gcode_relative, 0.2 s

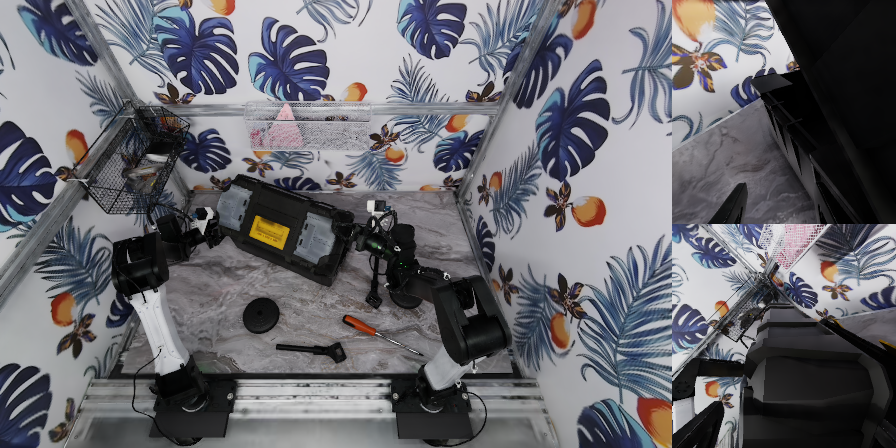R 391 -78 240, 55 83 2, 58 -37 -73, 92. L 530 335 77, 64 -76 -15, -77 -63 -9, 50. Camera -125 -60 894, 63 0 -78, 0 -100 0

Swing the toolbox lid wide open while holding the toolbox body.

T1 G91 G1 X-20.7 Y9.8 Z6.5 A-5.2 B-7.4 C1.2 S91.8
T2 G91 G1 X-0.1 Y-0.8 Z0.0
